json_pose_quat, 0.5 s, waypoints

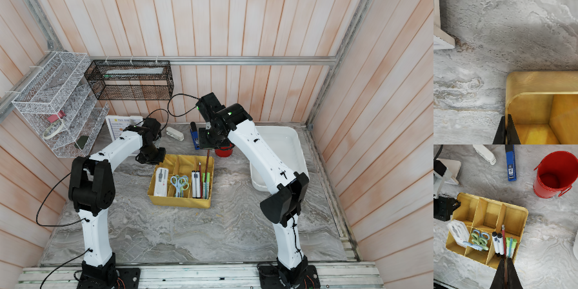R 381 -36 266, 38 25 -89, 16 -97 -21, 4. L 439 199 73, 19 -3 -98, -9 -100 1, 3. Camera -124 -59 878, 64 -1 -77, -1 -100 0
{"right": {"position": [0.381, -0.036, 0.266], "rotation": [0.118, -0.970, -0.059, -0.206], "gripper": 0.004}, "left": {"position": [0.439, 0.199, 0.073], "rotation": [0.009, 0.994, -0.045, 0.097], "gripper": 0.003}}

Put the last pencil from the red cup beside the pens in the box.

{"right": {"position": [0.368, -0.029, 0.252], "rotation": [0.147, -0.976, -0.068, -0.147], "gripper": 0.000}, "left": {"position": [0.434, 0.200, 0.069], "rotation": [0.002, 0.995, -0.051, 0.086], "gripper": 0.000}}
